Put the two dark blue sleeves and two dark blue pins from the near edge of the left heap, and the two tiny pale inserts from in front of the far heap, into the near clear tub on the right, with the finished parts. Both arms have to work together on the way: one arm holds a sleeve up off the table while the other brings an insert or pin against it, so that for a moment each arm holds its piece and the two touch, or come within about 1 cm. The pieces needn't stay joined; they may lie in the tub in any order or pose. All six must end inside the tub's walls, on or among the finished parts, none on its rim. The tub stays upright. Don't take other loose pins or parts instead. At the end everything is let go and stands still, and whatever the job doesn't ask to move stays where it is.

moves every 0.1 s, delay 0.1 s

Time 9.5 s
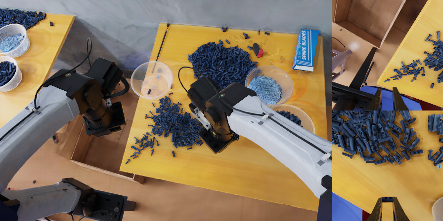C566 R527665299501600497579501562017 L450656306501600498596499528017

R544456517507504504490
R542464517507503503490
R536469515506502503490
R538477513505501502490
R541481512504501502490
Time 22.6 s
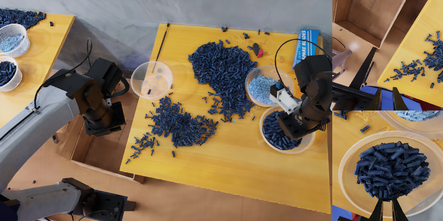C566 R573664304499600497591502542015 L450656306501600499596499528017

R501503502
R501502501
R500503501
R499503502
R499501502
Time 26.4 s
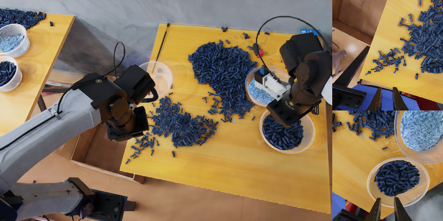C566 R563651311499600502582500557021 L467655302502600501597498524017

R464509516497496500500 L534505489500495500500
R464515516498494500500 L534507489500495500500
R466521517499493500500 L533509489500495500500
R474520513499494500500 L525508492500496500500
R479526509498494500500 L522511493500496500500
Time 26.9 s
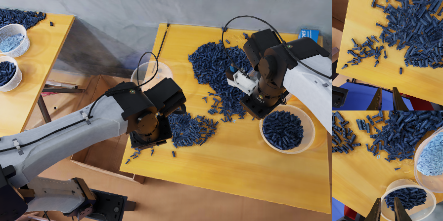C566 R548655317499600501575500566021 L481658298503600501597497525017

R483530505497493500500 L522512493500496500500
R487526502497493499500 L518510494
R491529497495492499500 L511514493499498501500
R493530495495491499500 L507516494499498502500
R495530493494492498500 L504517492499499503500
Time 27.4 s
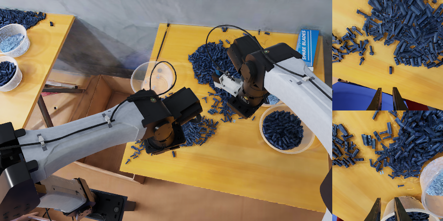C566 R543662321498600503570499572021 L488662296503600501596496527017

R496530491493490498500 L499519491498499504500
R497526492495489498500 L496519492498499504500
R498524492495489499500 L493520492498499505500
R499520491495492499500 L492517492498499505500
R499520491495495499500 L493515493498499504500
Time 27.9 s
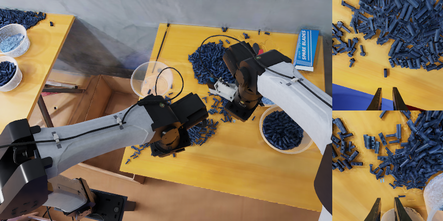C566 R541668322499600502561499579021 L491666295503600501596497527017

R499521492495498499500 L493515494498499503500
R499522491495499499500 L493516494498500504500
R499522491495500498500 L492516493498500504500
R499521490494500498500 L492516493498500504500
R499518491495500499500 L491513493498500504500
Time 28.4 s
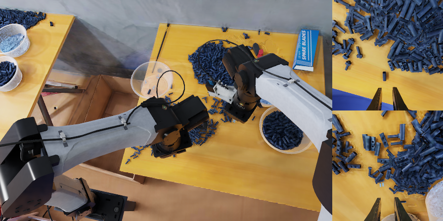C566 R541671322498600502559499580021 L492669295503600501596497528017

R500516491495500499500 L491511493498500504500
R500514491495500499500 L492510493498500504500
R500513491495500499500 L492510493498500504500
R500513491495500499500 L492509494498500504500
R500513491495500499500 L492509494498500503500
R500513492495500499500 L492509494498500503500
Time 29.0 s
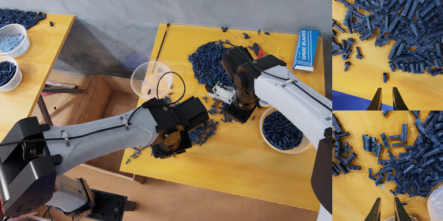C566 R541672321499600502559500581021 L491670295503600500596497527017

R500511492496500499500 L492509494498500503500
R500507495 L492509494498500503500
R499504496 L492508494498500503500
R499503497 L494506495499500503500
R499503497 L495505496
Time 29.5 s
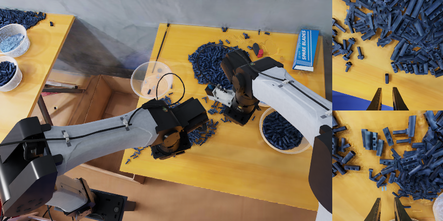C566 R541675320500600499559501581021 L491671294502600500596498527017

R499503497 L495505496
R499503497 L495505496
R499502498 L495505496
R500502499 L495505496
L496505497
L497503498
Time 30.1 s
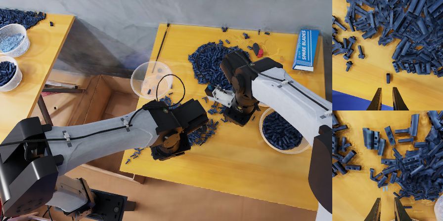C566 R541675320500600498559501581021 L490671293501600499596499527017

L498502499
R500502499
hold
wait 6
R498502500500500500494 L501504500
R497505499500500500494 L502507500
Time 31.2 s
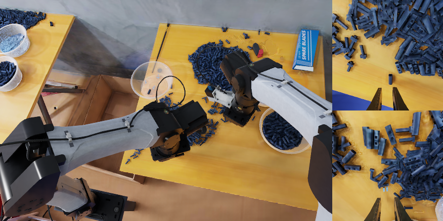C566 R541675319500600498559502581019 L490672293500600499596500527017

R496507499 L503510500
R496507498 L503510499
R497505499 L503507499
R499504499 L503507500
R499504499 L503507501
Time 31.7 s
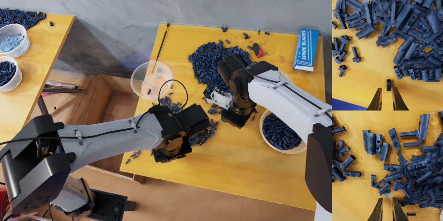C566 R540678319500600498559502581015 L491676293500600499596501527017

R499503499 L502505500
R500503499 L500504499
R500503499 L499504500
R500502499 L499503500
hold
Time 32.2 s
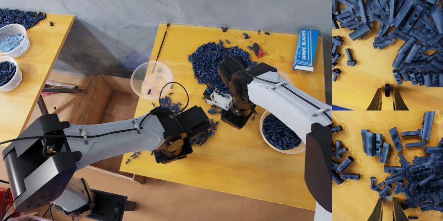C566 R540679319500600498559502581015 L491678292500600499596501527017

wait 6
R500502499500500500495 L500502500500499500495
R500502499500500500495 L500502500500499500495
R500502498499500500495 L499501500500500500494
R499501498499500500495 L498501500499500501495
R499502498499500500495 L497501499499500501495
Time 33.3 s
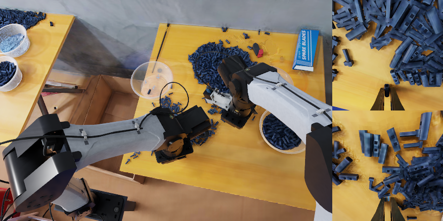C566 R540679319500600499559501581008 L492678293501600500596499528009

R499502498499500500495 L497501500499500501495
R499501498 L498501500499500501495
R499501498 L497501499499500501495
R499502498 L498501500499500501495
R499502498 L498501500499500501507
R499501498499500500507 L498501500
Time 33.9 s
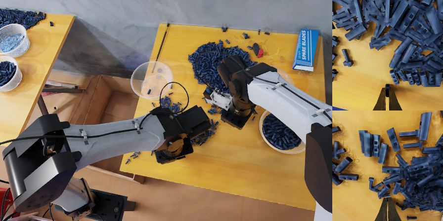C566 R540679319500600499559501581003 L492678293501600500596499528006

R499502498 L498501500
R499502498 L498501500
R499501498 L498501500
R499501498
R499502498
R499501498 L499501499
R499501498
R498485501502501502500 L502489504503501498500
R497468505505501503500 L505476508505503497500
R504456502505506503500 L500465512507505496500
R510443503506511503500 L500454517510508492500
R517429503509516504500 L493447518511513490500
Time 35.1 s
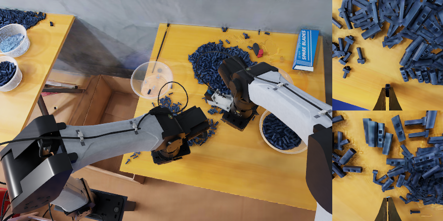C566 R542677317502600495561502579003 L488675292497600500597502525006

R524423502510519504500 L481447517511516492500
R533435498508518503500 L476456515510518493500
R535450496507517503500 L474466513508518494500
R537462493505515502500 L471476509506517496500
R540473491504515502500 L471480510507519495500
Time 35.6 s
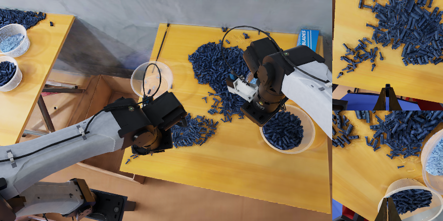C566 R552657314500600498576501565003 L480660297507599510599493510006

R543481490504516502500 L472481511509521493500
R533486492503512501500 L481484508507518494500
R529493493503513501500 L483489508508519494500
R529498494504514501500 L481493509508521494500
R530503495504517501500 L478497509510523494500
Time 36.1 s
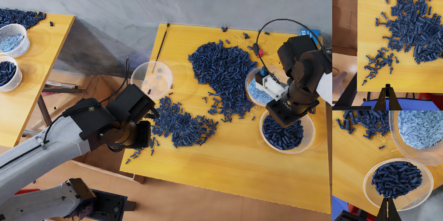C566 R566656310500600498586501551004 L468656300513598516599488492006

R527504496504518501500 L482498508511525493500
R519507497503517501500 L487500506511526494500
R515507498502516501500 L490499506511525496500
R512506499501514501500 L494497505511523496500
R507504500501511501500 L500499502507518496500
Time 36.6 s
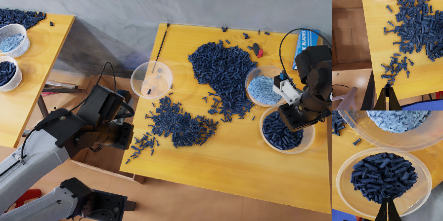C566 R575663309500600498595500532004 L459658304522595523594486468006

R502504500501507501500 L505501498504513496500
R500505499500505501500 L508502497502509496500
R499505499500504501500 L508502497501506496500
R498504500500503501500 L508501498500504496500
R498504500 L508502497500504496500
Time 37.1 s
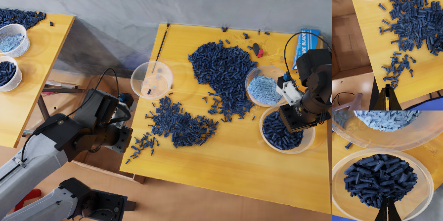C566 R575665309500600498597500525004 L459661303525594523589486458006

R497505500 L508503497500504497500
R497503500 L507501497500504497500
R497501499 L506498499500503497500
R497499500 L506496500501503496500
R498499500 L506496500501503496500
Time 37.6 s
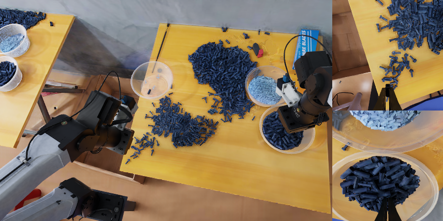C566 R575667309500600498597500523004 L460663303526594521589485457006

R498498501 L506496500501503497500
R498498501 L506495500502503497500
R498498501 L505495501502502497500
R498498501 L505495501502502497500
R498498501 L505495501502502497500
R498498501 L505495501502502497500
R498498501 L505495501502502497500
R499498501 L505495500501502497500
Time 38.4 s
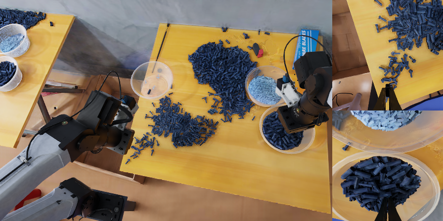C566 R575667309500600498597501523003 L460663303526594521589485457006

L504496499501502498500
L503497500
R500498501 L502497500
L502497501
L502497501
L502497501
L502497501
L502497501
L502497501
L501497501
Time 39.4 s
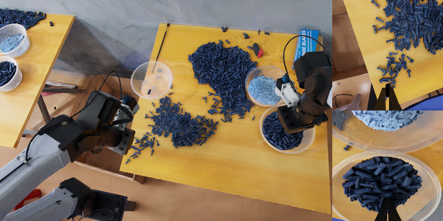C566 R575667309499600498597501523003 L461663302528594521588484455006

L501497501
L501498501
L500498501
L500498501
R500484504503501500514
R499470507506502500506
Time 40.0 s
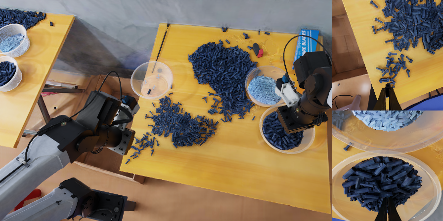C566 R575667309499600498597501523006 L461662302529594521588483455006

R491459507507506500500
R482455505507510500500
R471463501505513501500
R466472499503516501500
R464477498502517501500
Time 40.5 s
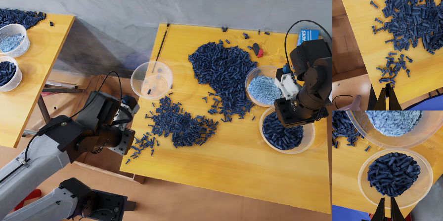C566 R568655309499600502599500516010 L461662302529594521588483455006

R462484498501519501500
R461491498501520501500
R460497497499520500500
R460501498498520500500
R459505500499520500500
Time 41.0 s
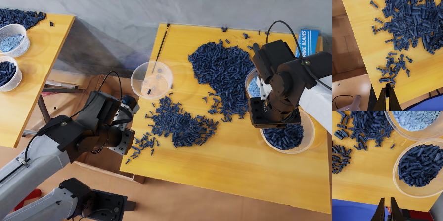C566 R550650306499600502600501499010 L461662302529594521588483455006

R460509500499520500500
R473507501499516500500
R473508503500516500500
R469510503500516501500
R460513502500517500500
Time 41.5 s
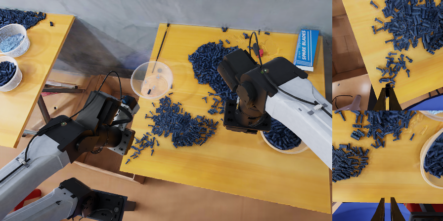C566 R536652304499600501598502481010 L461662302529593521588483455006

R473511502500513500500
R474513502500516500500
R471516502500518500500
R474516502499516499500
R477524498498518498500
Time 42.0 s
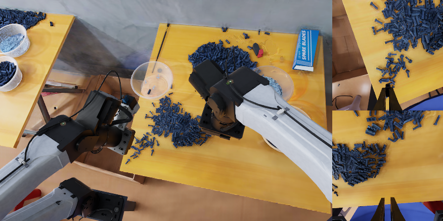C566 R522656302498600501594503465010 L461662303529593521587483455006

R482527497498520498500
R487524498498517497500
R492527495496517496500
R495528496497518496500
R496526496498516497500
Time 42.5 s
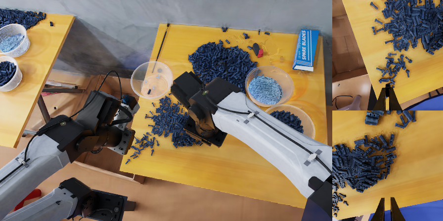C566 R514663301498600501585502447010 L461662303529593521587483455006

R499526494497515496500
R502526495497515496500
R503525496497514496500
R504521496497510496500
R505520496497508496500
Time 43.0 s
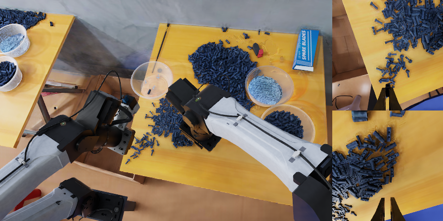C566 R512668301498600501574503433010 L461662303529593521587483455006

R504520496497507496500
R505521496497506496500
R505522496497505496500
R506521495497504496500
R506518495497502496500
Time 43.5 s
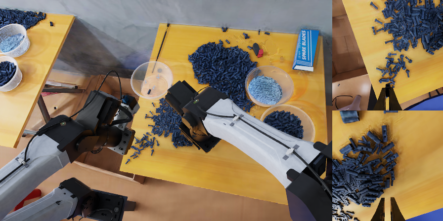C566 R511671301498600501569503428010 L461662303529593521587483455006

R506516495497501496500
R505514496498500496500
R505514496498500496500
R506514496497500496500
R507514496497500496500
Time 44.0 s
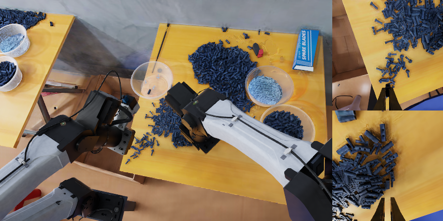C566 R511672301498600501568502427010 L461662303529593521587483455006

R507513496497500496500
R506513496498500496500
R506513497498500496500
R507513496498500496500
R507513497498500496500
R506513497497500496500
R506512497498500496500
R506512497498500496500
R506511497498500496500
R506511497498500496500
R506511497498500496500
R506511497498500496500
R506511497498500496500
R506510497498500497500
R505508498499500497500
R504504500
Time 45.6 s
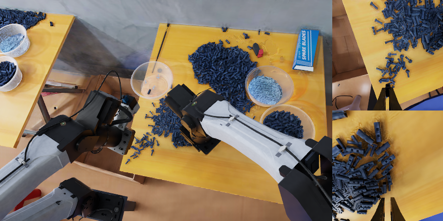C566 R512675300500600499568499427010 L461662303529593521587483455006

R503502501
R503502501
R503502501
R503505500
R503508499
R503508499
R503508500
R502509500
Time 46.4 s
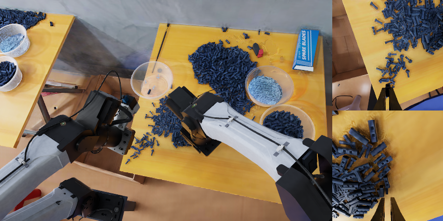C566 R512676299500600498568499427010 L461662303529593521587483455006

R502509501
R503508500
R503506501
R502504501
R502503502
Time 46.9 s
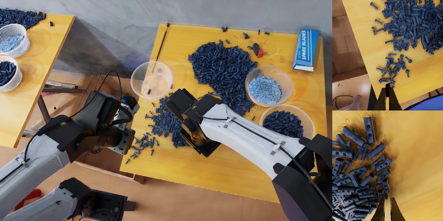C566 R512678299500600498568498427010 L461662303529593521587483455006

R502503501
R502503501
R502502501
R502502501
R502502502
R502502502
R502502502
R502502502
R502502502
R502502502
R502501501
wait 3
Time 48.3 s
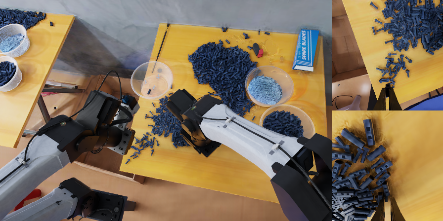C566 R513679299501600499568498427010 L461662303529593521587483455006

hold
R501500500500500500489
R501500500500500500489
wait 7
R503490500500500502498 L502492503503500499500
R505480500500500504498 L503483506506500499500
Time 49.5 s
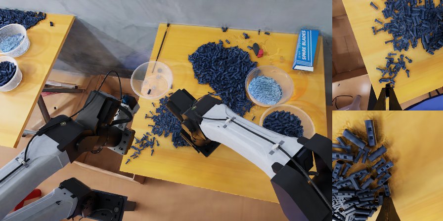C566 R512679299501600499568499427002 L461662303529593521587483454006

R505473499501497506498 L509484503506502496500
R504467500503494509498 L515490499505504494500
R504459501505490512498 L522495497506505494500
R506455500505486514498 L527495496507505493500
R507458500505486513498 L531494497506504494500
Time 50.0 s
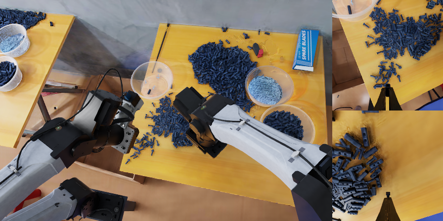C566 R516673298497600500572502430002 L468655304538588529583482447006

R508463499504486512498 L531495498504502494500
R508468498503487511498 L533494501504502495500
R504475498502490509498 L522497502502499497500
R506474499503489509498 L525496503503500497500
R509472498504488510498 L532496503504501495500
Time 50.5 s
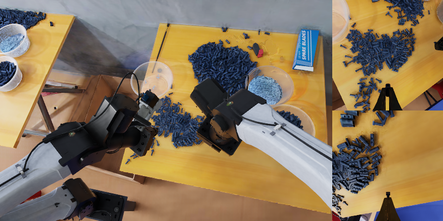C566 R521664297489599502580510441002 L481651303549581532576479438006

R510471499504489511498 L533497502504501495500
R512469499505488511498 L533499501504501496500
R513471498505487511498 L536499502504501495500
R512474498504487511498 L533499503504501496500
R513474499505487511498 L533501502504501496500
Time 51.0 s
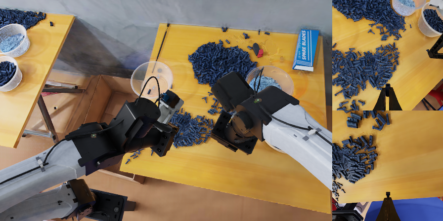C566 R528658296481598502585517450002 L497649304558574534569477432006

R514474499505486512498 L537501502505502495500
R512475498505487511498 L534501501505502495500
R513475499506486512498 L534503501505502496500
R514476498506485512498 L536504501506503496500
R514478499506486511498 L533504502506503496500
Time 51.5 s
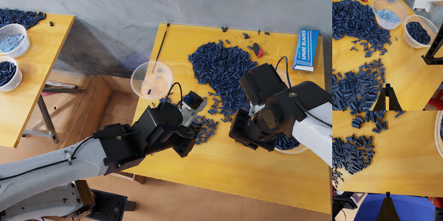C566 R536653296473596501589525461002 L512648304567565535562476425006

R513479500507484512498 L533507501506503496500
R514480500507483513498 L535507500508505495500
R515485501507482514498 L534514497508507495500
R513489502507481515498 L527522493507508497500
R505490501506485513498 L514522494504506500500
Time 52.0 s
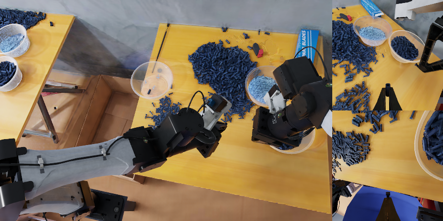C566 R545650296464593498590535474002 L528648304577552536553477419006

R501494502506484513498 L510524492504507501500
R500499503505484513498 L510524492505508499500
R500499503504488511498 L506527491503507501500
R494499504505487512498 L503530490504507504500
R490496505507486513498 L504524491505507502500
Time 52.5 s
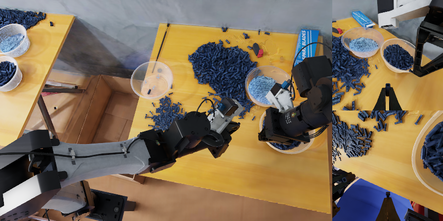C566 R549651296455589495589544490002 L536649305583543534546480414006

R489496506507487514498 L506521491506507501500
R491495506507491512498 L501524491503505503500
R492496505505494509498 L498527491501504504500
R492498505503496506498 L498526492499503503500
R493499505502497504498 L498527492498502503500
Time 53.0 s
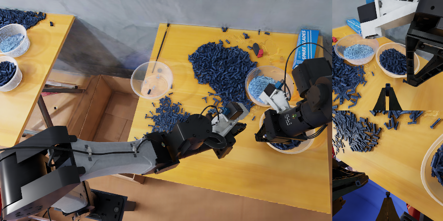C566 R547653297449586493586551502002 L540649304587536533541484410006

R492499505502498503498 L497529491498502504500
R493499505502498503498 L495529490497502505500
R493498504502498503498 L494528491497502505500
R494498503502498503498 L493524492497502505500
R494496503502498503498 L493523493497501505500
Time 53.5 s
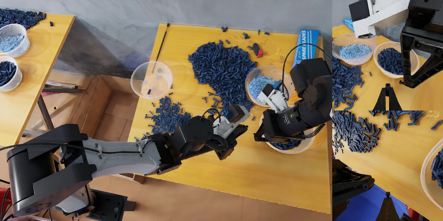C566 R547654297449586492586551503002 L541652304588536532539484409006

R494496504502498503498 L493522493498501505500
R494495504502498503498 L493522493498501505500
R494495504502498503498 L493522493498501505500
R494495504503498503498 L493522494498501505500
R494494504503498503498 L493522494498501505500
R494494504503498503498 L493522493498501505500
R494494504503498503498 L493522494498501505500
R494494504503498503498 L493522493498501505500
R494494504503498503498 L493522494498501505500
R494494504503498503498 L493522494498501505500
R495494504503499503498 L493522494498501505500
R495495504502499503498 L493522494498501505500
R496495503502500503498 L493522494498501505500
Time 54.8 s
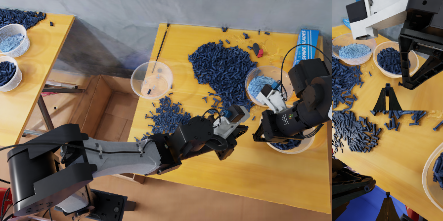C566 R546655297449586492586551504002 L541652303588536531539483409006

R496495503 L494518494498501504500
R497495503 L497509496
R497495502 L499502498
R497495502
R497495502
